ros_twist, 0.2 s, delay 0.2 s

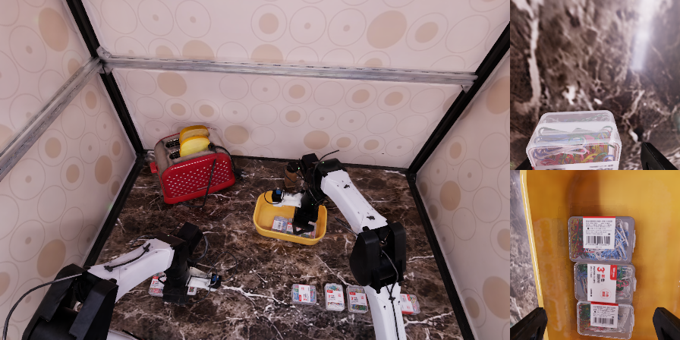R 420 -92 83, -7 23 -97, 98 -16 -11, 87. L 194 243 16, -7 2 -100, -100 -1 7, 74. Camera -44 24 859, 65 4 -76, 8 -100 2

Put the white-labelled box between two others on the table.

right_twist: {linear: {x: -0.001, y: 0.011, z: -0.064}, angular: {x: 0.00, y: 0.00, z: 0.00}}
right_gripper: {position: 0.086}
left_twist: {linear: {x: 0.004, y: 0.052, z: 0.112}, angular: {x: 0.01, y: 0.00, z: 0.03}}
left_gripper: {position: 0.075}
